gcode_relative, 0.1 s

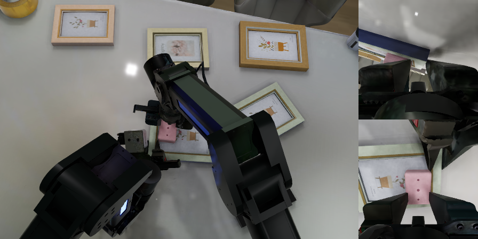R 443 -14 33, 3 5 -100, 8 99 6, 35. L 393 25 16, 82 -17 -55, 1 96 -29, 24. Camera 153 -13 846, 35 -3 -94, 2 -100 4

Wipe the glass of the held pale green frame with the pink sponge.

T1 G91 G1 X-0.4 Y-4.5 Z0.9 A-0.2 B-0.1 C0.2 S23.9
T2 G91 G1 X0.0 Y0.0 Z0.0 A0.0 B0.0 C0.0 S0.0
